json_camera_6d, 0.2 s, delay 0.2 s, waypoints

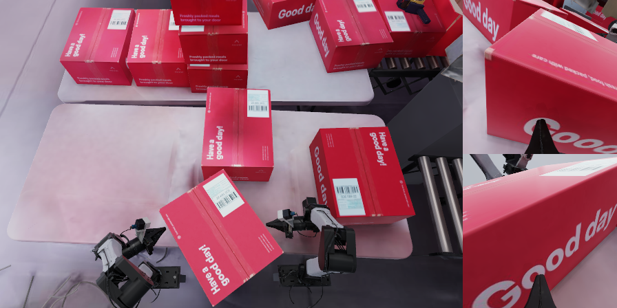R 154 288 1112, -98 9 19, 3 -81 58, 0. L -272 302 1088, 76 -39 51, 65 48 -59, 0. Camera 1248, 1 -42 -91
{"right": {"position": [0.154, 0.288, 1.112], "rotation": [-0.207, -0.577, -0.790, 0.035, -0.811, 0.583], "gripper": 0.000}, "left": {"position": [-0.272, 0.302, 1.088], "rotation": [0.013, -0.784, -0.621, 0.647, 0.480, -0.593], "gripper": 0.000}}

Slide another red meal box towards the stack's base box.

{"right": {"position": [0.144, 0.297, 1.106], "rotation": [-0.217, -0.601, -0.769, -0.020, -0.785, 0.619], "gripper": 0.000}, "left": {"position": [-0.270, 0.294, 1.090], "rotation": [0.050, -0.755, -0.653, 0.609, 0.542, -0.579], "gripper": 0.000}}
